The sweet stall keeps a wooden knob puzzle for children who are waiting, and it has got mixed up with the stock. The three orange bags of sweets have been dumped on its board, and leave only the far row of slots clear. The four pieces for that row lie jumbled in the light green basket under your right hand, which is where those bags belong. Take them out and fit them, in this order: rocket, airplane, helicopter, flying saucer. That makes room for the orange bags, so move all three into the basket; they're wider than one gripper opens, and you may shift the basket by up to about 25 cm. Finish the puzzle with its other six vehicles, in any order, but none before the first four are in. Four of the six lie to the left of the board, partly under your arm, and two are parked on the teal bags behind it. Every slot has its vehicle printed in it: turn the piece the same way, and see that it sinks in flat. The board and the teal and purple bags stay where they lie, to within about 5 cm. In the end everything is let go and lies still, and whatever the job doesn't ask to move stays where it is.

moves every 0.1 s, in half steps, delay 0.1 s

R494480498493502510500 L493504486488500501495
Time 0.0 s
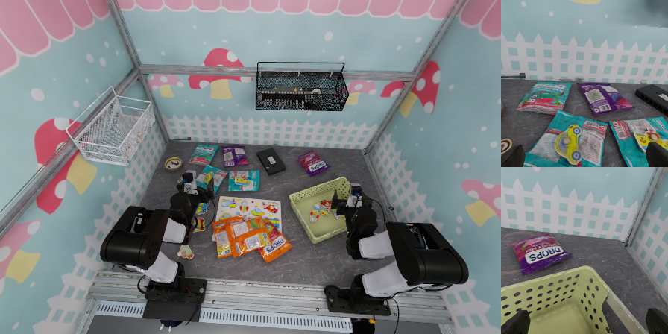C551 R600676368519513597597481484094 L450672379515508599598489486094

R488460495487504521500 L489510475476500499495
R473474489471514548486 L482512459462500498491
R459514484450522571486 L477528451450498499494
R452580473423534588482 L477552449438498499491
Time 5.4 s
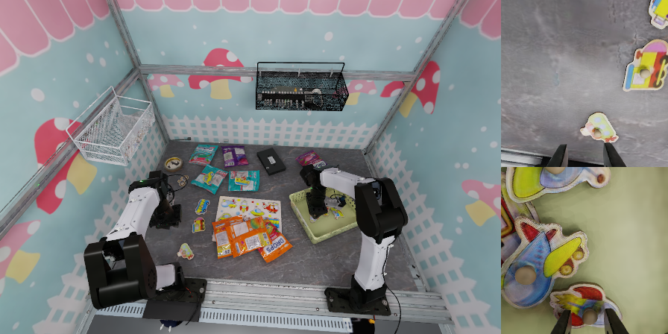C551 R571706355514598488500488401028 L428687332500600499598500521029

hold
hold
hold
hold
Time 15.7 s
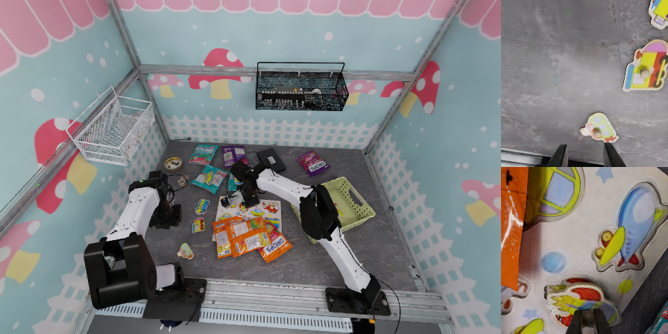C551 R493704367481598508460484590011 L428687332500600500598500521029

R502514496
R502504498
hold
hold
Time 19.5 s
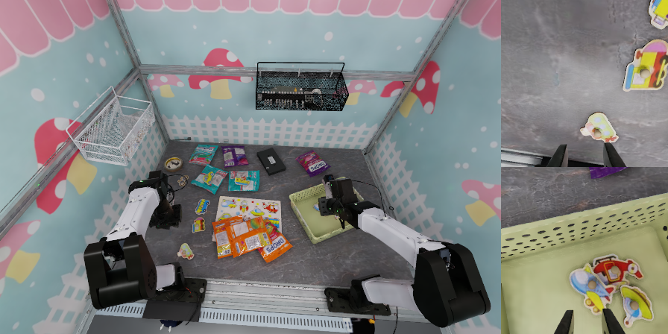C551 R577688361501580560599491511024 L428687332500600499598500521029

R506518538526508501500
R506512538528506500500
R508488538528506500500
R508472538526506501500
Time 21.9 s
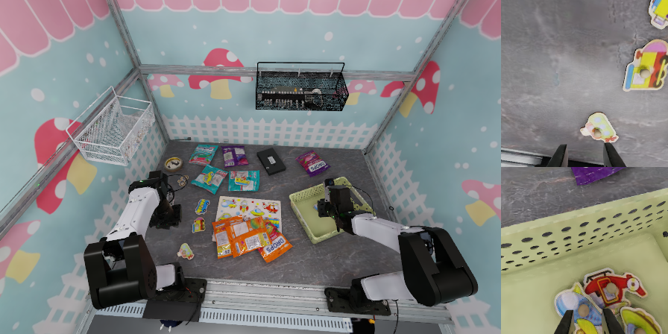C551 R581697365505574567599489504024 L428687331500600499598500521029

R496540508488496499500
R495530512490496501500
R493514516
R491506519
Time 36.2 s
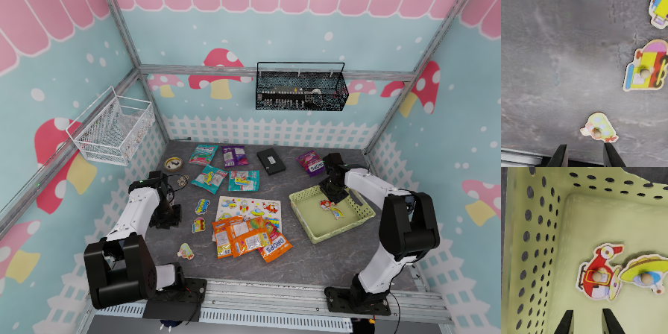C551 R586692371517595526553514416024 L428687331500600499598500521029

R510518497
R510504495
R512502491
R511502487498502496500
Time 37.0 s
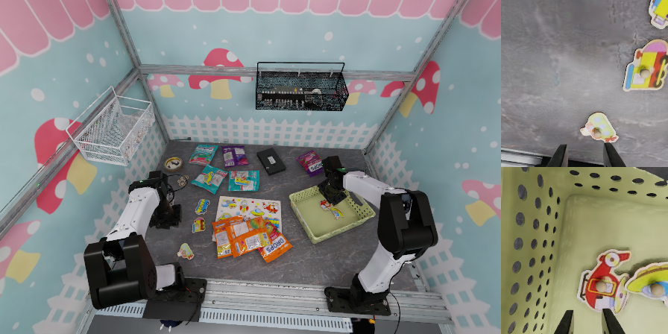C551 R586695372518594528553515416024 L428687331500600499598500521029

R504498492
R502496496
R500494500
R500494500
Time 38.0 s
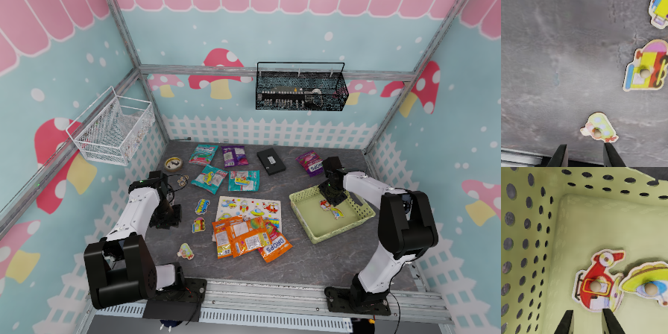C551 R587695371518595527552514416024 L428687331500600499598500521029

hold
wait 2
R504502504502496492500
R510506503503492482500
R514516503501490476500
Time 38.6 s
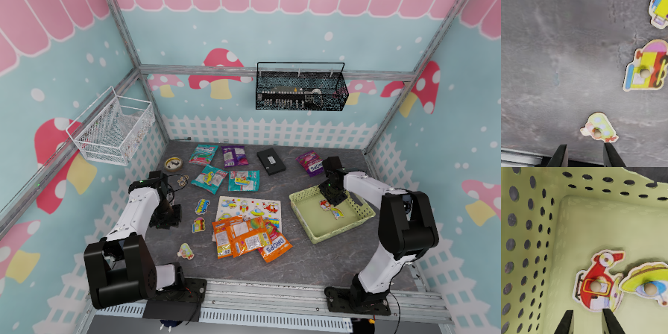C551 R588695371520594527553513416024 L428687331500600499598500521029

R516530501497486474500
R510542503493486478500
R508556504489490485500
R504560502485492489500
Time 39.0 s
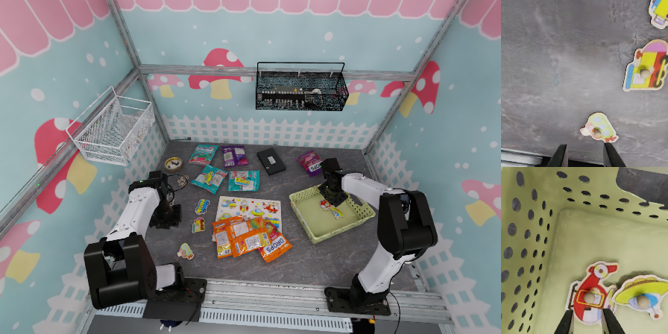C551 R590697372528592528557507418024 L428687331500600499598500521029

R500556498486494493500
R498542500490494495500
R498532502494496496500
R496524504496496496500
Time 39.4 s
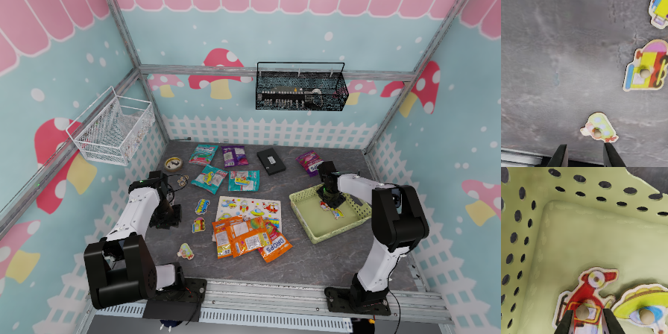C551 R590702371530593523558502419024 L428687331500600499598500521029

R496520504496496498500
R496520502496496498500
R496520502496496498500
R496520502496496498500
R496516502
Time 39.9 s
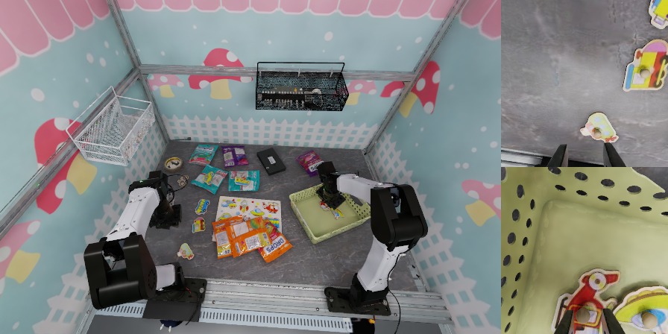C551 R590704371530593522559501419024 L428687331500600499598500521029

R496508502
R498500504
R500498504
hold
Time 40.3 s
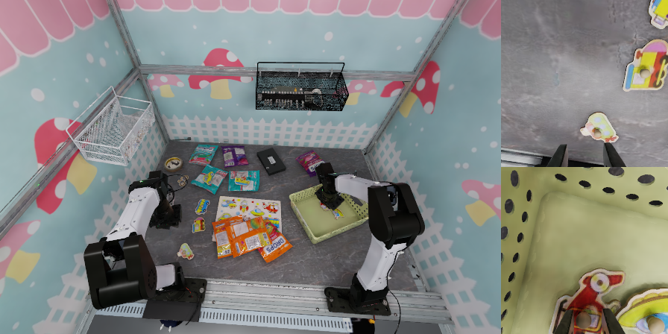C551 R590705371530593522560500420024 L428687331500600499598500521029

hold
R500502502
R500504500498500498500
R500504500498500498495
R500502500498500500495
R500500498500500500492
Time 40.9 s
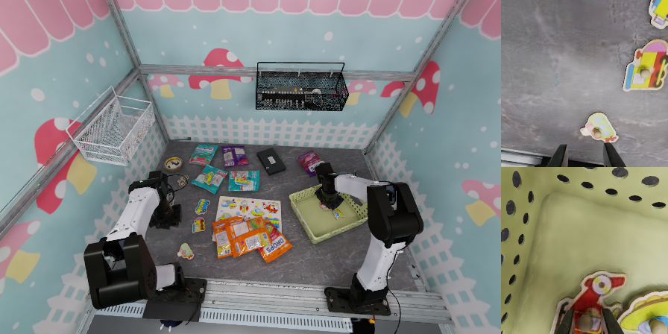C551 R590706371530593522560499420022 L428687331500600499598500521029

R502500498500500500492
R500500498500500500492
R502500496498500500494
R502500496498500500495
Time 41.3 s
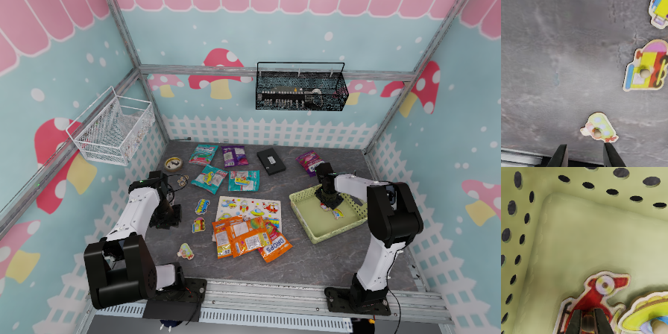C551 R590706372530593522560499420011 L428687331500600499598500521029

R500500498500500500495
R500500500500500500495
R500500500500500500506
R501498510
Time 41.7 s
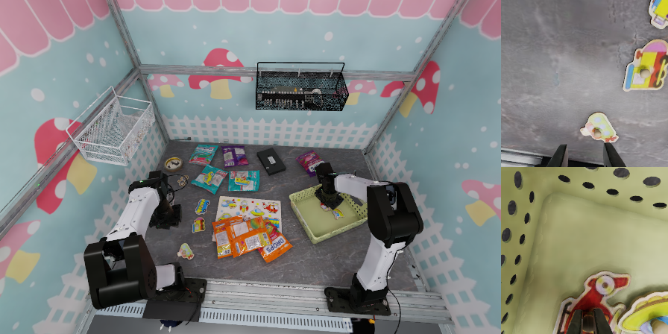C551 R590706372530593522560499420011 L428687331500600499598500521029

R501496522
R501470522
R503448514
R502408500
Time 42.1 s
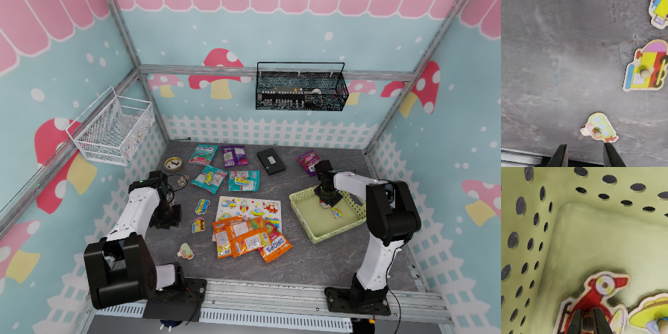C551 R589703375530592523560500420011 L428687331500600499598500521029

R501374490496496500500
R474370471484464503500
R451384451472432504500
R426430428460402506500
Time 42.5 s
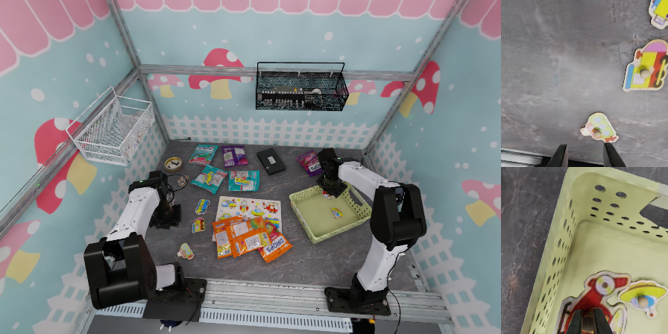C551 R588688377529593524566499425011 L428687331500600499598500521029

R411464417454386507500
R407478417457378510500
R406476425463376514500
R400472437471372518500
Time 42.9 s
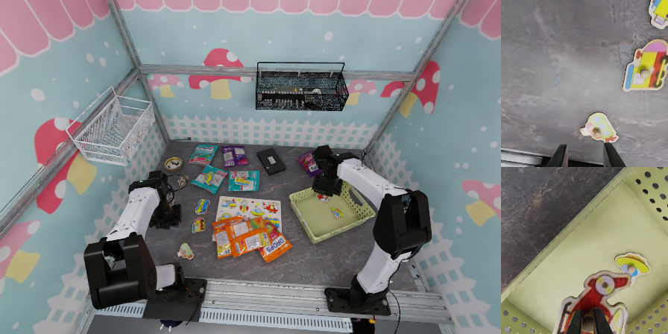C551 R574682366515598516597488477011 L428687331500600499598500521029

R395468448477372521500
R388464464483370525500
R384462476490370529500
R381466489494370530500
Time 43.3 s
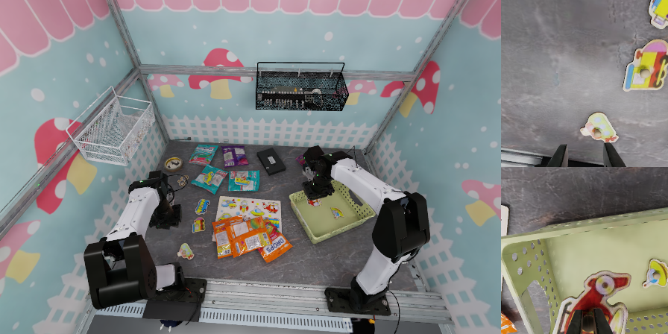C551 R559678361500599512592495539011 L428687331500600499598500521029

R378480495494370528500
R374488501498370528500
R370486505502370530500
R372486505506372534500
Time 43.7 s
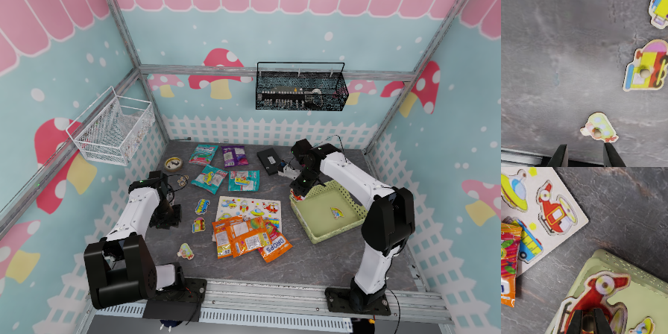C551 R544675364486599508558502581011 L428687331500600499598500521029

R376488505510376535500
R402518498508400532500
R423544490503422526500
R451554487499450520500
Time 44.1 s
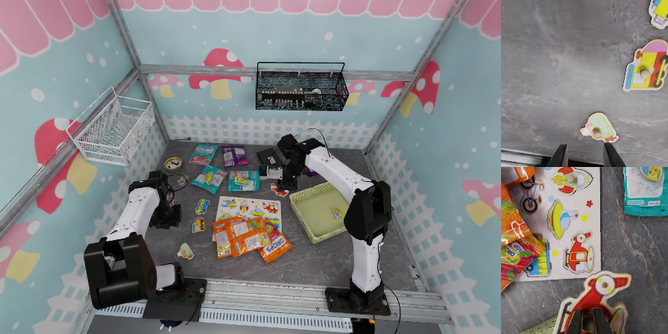C551 R528676368473596502506499600011 L428687331500600499598500521029

R465556488497470516500
R475550487497484514500
R477542489495490514500
R477540489495494512500
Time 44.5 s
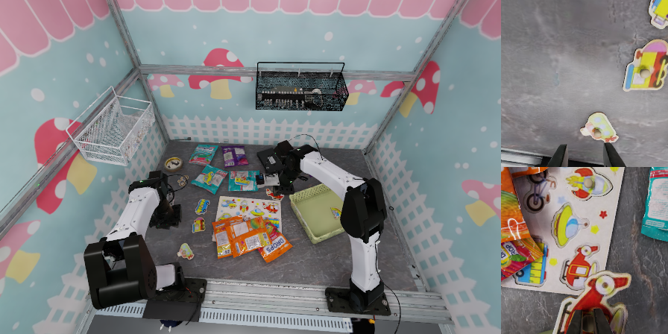C551 R525684367470595499491498600011 L428687331500600499598500521029

R477536489495494512500
R481542489493496510500
R481544487493496510500
R481546487493498510500
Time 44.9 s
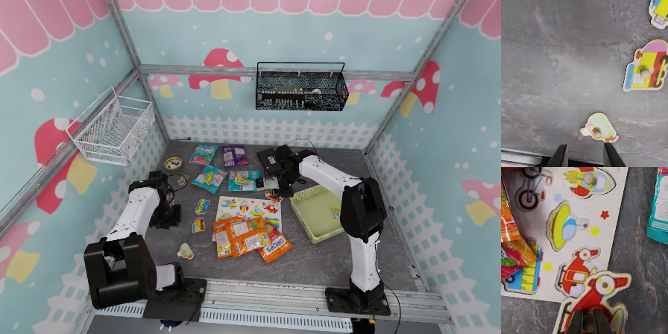C551 R525690368469595500490497599011 L428687331500600499598500521029

R483546485493498510500
R481544487493498510500
R481544487493498510500
R481544487493498510500
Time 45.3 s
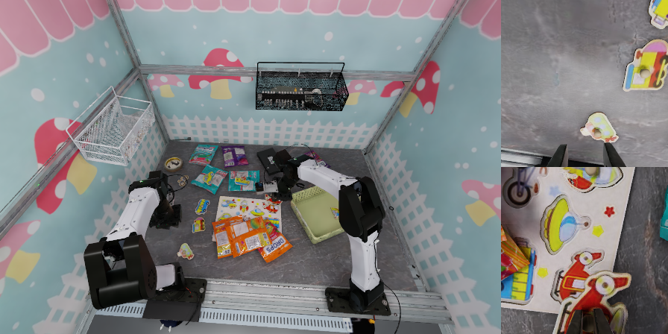C551 R525695368469595500490496599011 L428687331500600499598500521029

R483544485491498511500
R483542485491498511500
R483538485491498511500
R483528483491498511500
